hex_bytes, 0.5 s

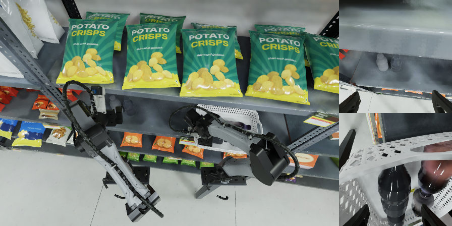R 199 849 363, 30 92 26, 17 -32 93, 69. L -236 606 376, 3 55 84, 100 -2 -2, 93. Camera 928, 0 86 50, 100 0 0

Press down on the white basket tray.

82182690A86271D7EF400800800800800800800000
